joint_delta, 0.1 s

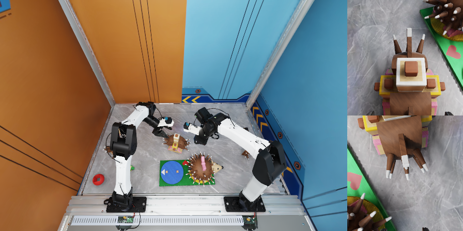R joints 33 98 84 -60 -8 -30, 302 -77 153, 15 26 -95, 90 -44 2, 30. L joints -12 125 105 -76 50 98, 367 91 137, -23 -74 -63, -95 30 -1, 62. Camera -124 56 884, 65 0 -76, 0 -100 -1

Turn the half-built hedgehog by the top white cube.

L493479501500493475499
